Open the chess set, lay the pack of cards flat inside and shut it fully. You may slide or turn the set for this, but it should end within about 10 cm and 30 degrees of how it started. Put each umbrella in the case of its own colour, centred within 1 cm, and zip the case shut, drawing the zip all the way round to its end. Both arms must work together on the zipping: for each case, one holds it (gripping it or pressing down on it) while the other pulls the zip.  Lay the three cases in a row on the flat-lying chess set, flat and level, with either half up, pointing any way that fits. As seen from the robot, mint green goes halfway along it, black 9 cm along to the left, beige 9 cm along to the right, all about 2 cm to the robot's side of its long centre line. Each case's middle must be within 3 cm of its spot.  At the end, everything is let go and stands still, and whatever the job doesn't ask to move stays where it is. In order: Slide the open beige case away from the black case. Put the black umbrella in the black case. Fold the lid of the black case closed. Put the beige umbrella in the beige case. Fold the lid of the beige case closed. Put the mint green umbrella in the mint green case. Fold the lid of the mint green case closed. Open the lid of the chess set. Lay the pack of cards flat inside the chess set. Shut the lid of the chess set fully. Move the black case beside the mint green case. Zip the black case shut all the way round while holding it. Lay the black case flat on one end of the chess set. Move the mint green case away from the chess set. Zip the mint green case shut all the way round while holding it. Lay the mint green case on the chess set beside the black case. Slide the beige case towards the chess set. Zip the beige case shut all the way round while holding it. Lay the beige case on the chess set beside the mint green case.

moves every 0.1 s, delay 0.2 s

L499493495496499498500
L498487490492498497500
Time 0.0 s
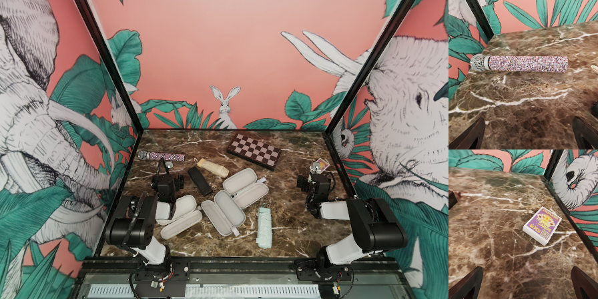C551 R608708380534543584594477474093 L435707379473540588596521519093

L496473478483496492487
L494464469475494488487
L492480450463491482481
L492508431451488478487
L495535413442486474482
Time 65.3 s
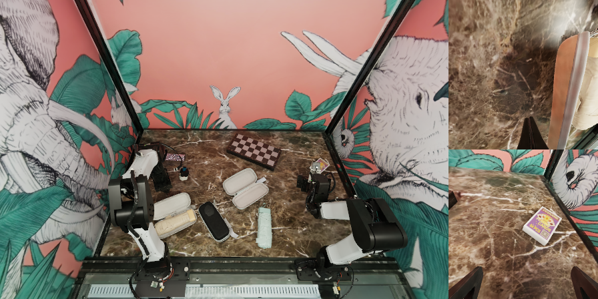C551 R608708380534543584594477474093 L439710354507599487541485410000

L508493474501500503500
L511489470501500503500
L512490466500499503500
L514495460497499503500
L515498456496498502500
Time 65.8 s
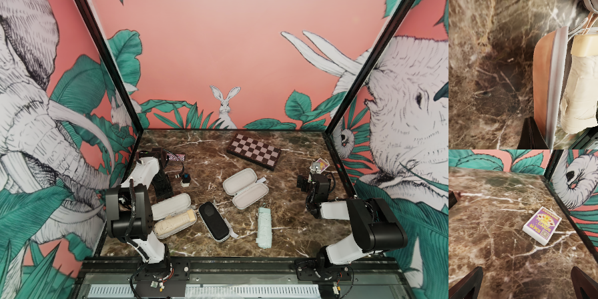C551 R608708380534543584594477474093 L443708346506599491540489409000

L514503456495498502500
L513506457495497502500
L512513462495497502500
L510519467496497502500
L507523476497497502500
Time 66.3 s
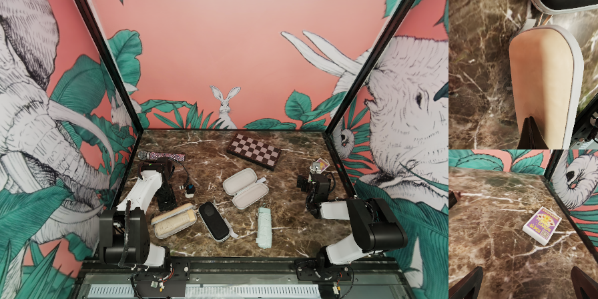C551 R608708380534543584594477474093 L449707332505599490539489409000

L504525486498497501500
L503524494
L502523497
L502517498
L501512498
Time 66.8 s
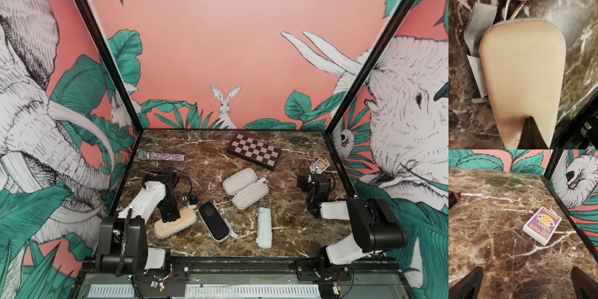C551 R608708380534543584594477474093 L451715326505599487541486410000

L501504499
L501496498
L501480499
L501464499
L501457497
L501460491
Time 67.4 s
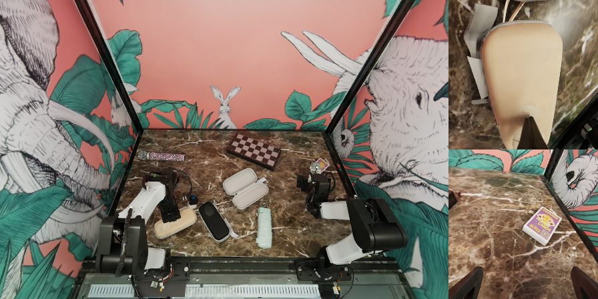C551 R608708380534543584594477474093 L451708328505599490541489409000

L500475486495499502500
L500486485494499502500
L500494487495499502500
L500497491496499501500
L500498494
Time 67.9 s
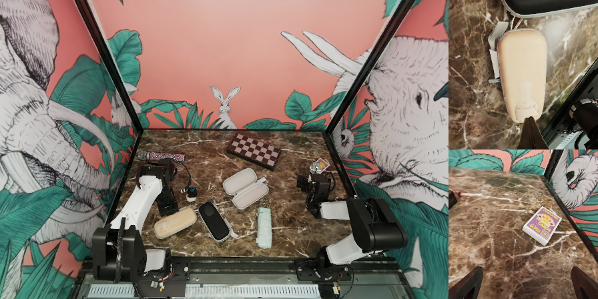C551 R608708380534543584594477474093 L451700327505599489541488409000

L500499496
L500499496
L500499497
L500499497
L500499497
L500499497
L500499497
L500499498
hold
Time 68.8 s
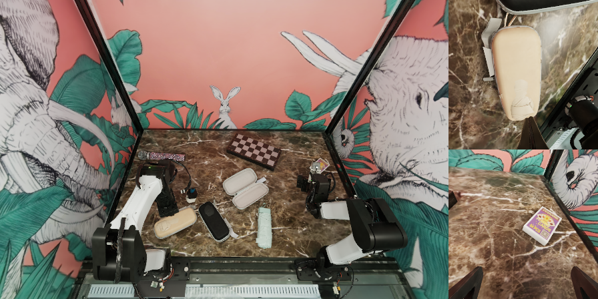C551 R608708380534543584594477474093 L451699326505599487541486410000

hold
hold
R494495497498498502500
R487490494496497505500
R473478487491493510500
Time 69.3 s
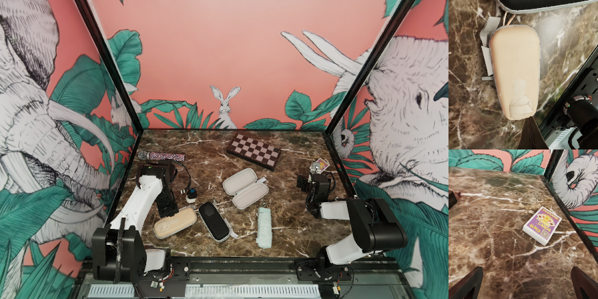C551 R608708380534544583594477474093 L451699326505599487542486410000

R459470483487490516500
R444478471479488521495
R436496458469487523495
R433518443460489522495
R435528434455491520500
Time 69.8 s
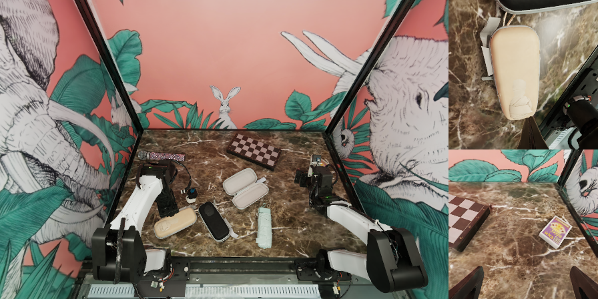C551 R593691376515553583599492488089 L451699326505599487542486410000

R440526427454495516500
R444520425455498513500
R449518422455502508495
R453517420454504503495
R461521419456507497495
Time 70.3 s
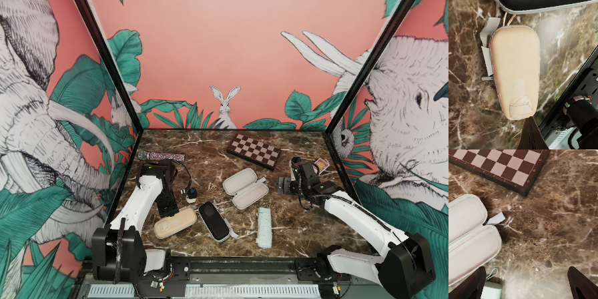C551 R564695356489586550599510503085 L451699326505599487542486410000

R467524422459509493500
R479527432466511491500
R488525444472511490500
R496515462481510492500
R500507474487508494500
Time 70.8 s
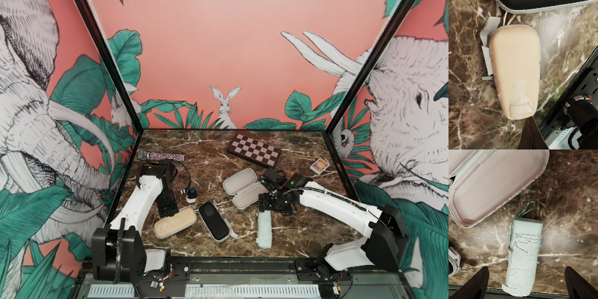C551 R547705332495599509600506497080 L451699326504599487542486410000

R503501484492505496500
R504499488494503497500
R505499490495502497500
R505499491495502497500
R505499492496501497500
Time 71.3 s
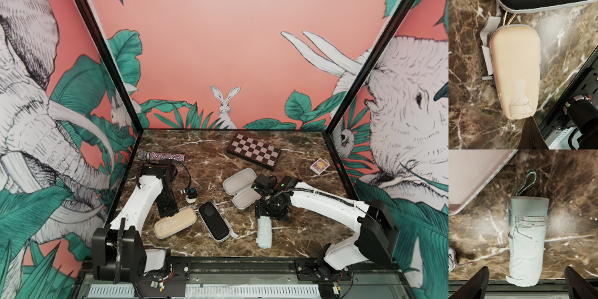C551 R545707328497600502599503491080 L451699326504599487542486410000

R505499492496501496500
R506499492496501496500
R506499492496501496500
R506499492496500496500
R506500492496500496500
R506500492496500496500
R506500492496500496500
R506499492496500496500
R506500492496500496500
R505500493496500497500
R504500494497500497500
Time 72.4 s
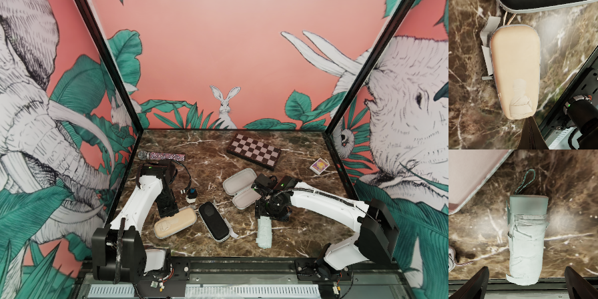C551 R546707327498600501599503490080 L451699326504599487542486410000

R503500494497500498500
R503499494497500498500
R503499494497500498500
R504499495497500497500
R504499495497500497500
R503499495498500498500
R504500495498500498500
R504500495498500498500
R504500495498500498500
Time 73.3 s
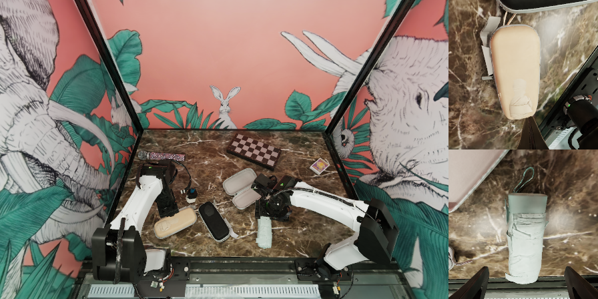C551 R546707327498600500599502490080 L451699326504599487542486410000

R503508491498501497500
R502516488497501497500
R501526486497501497500
R502533487497501497500
R501526492
R500523495
R499520498
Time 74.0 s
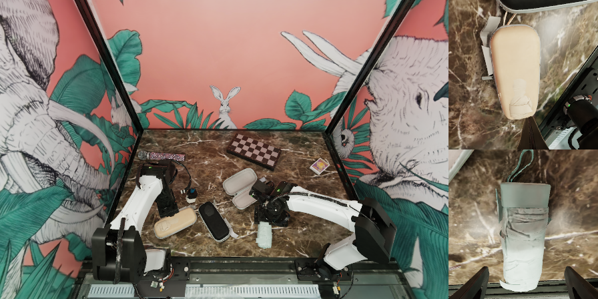C551 R546715323501600498600499490080 L451699326504599487542486410000

R500517497
R501517496
R501516497
R503517496
R503516496
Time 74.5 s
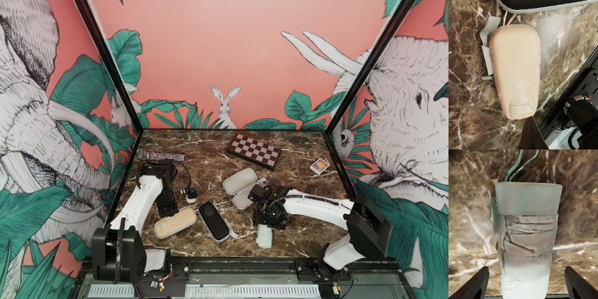C551 R545720323499600499599501490080 L451699326504599487542486410000

R503514496
R503514496
R503514496
R504513495
R504510495
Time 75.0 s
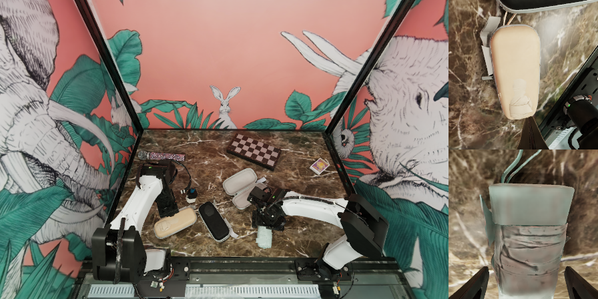C551 R545724323499600499599501490080 L451699326504599487542486410000

R504507495
R504506495
R505506495
R505506494498501498460
R506505494498501498460
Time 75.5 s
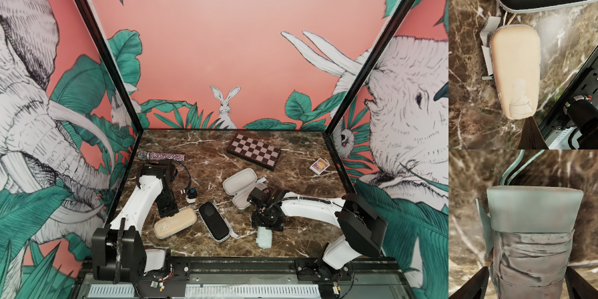C551 R545725324498600500599501490080 L451699326504599487542486410000

R506505494498501498460
R505505494498501498460
R505505494498500498460
R505505494498500498460
R505505494498500498460
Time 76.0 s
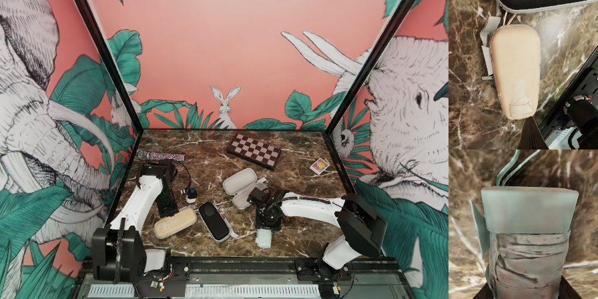C551 R545725324499600500599501490049 L451699326504599487542486410000

R505505494
R505505494498500498490
R505504494498500498490
R505504494498500498490
R505504494498500498490
R505503494498500498490
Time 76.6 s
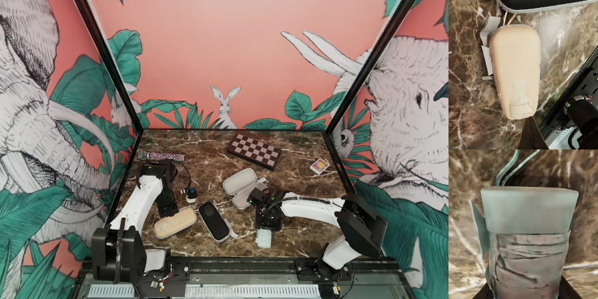C551 R545726324499600500599501489049 L451699326504599487542486410000

R505503494498500498490
R505503494498500498490
R504494496
R503484497
R503465497
R502446498
R498430505
R497422508
R496434522500514500490
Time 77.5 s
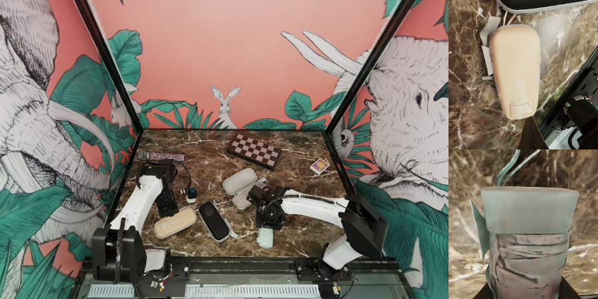C551 R544716324500600498599499490049 L451699326504599487542486410000

R496447536498528499490
R493467553497540498490
R490482562497545497490
R489494563497546498490
R488499562498546499490
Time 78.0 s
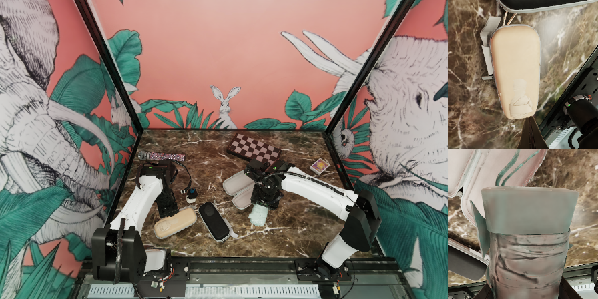C551 R538698342498600500591501459049 L451699326504599487542486410000

R492501552499540500490
R495501542499534500490
R499498524499524500490
R501494514499516500490
R503492505500510500490
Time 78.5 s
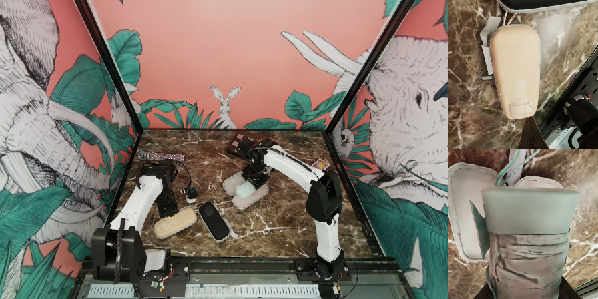C551 R533702363499600499563500423049 L451699326504599487542486410000

R504491503500506500490
R503491502500504500490
R503491502
R503491503
R503492503
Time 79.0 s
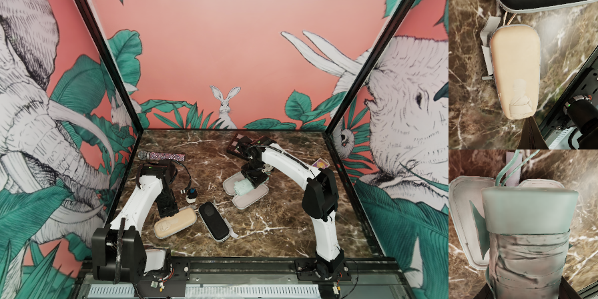C551 R533702363499600499558499418049 L451699326504599487542486410000

R503492503
R503492503
R503492503
R503492503
R503492503
R503493503
R502496501
R502499500
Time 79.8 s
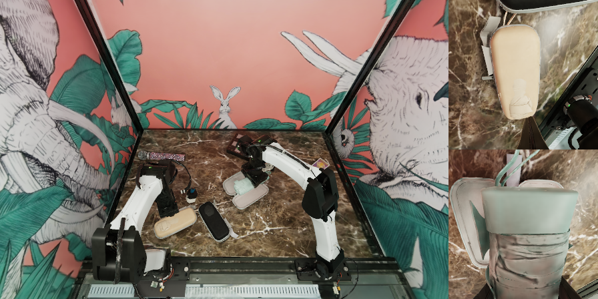C551 R534700364499600499557500418049 L451699326504599487542486410000

hold
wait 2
R499510497
R499520494500501500490
R499532492501502500490
R498532493502502501490
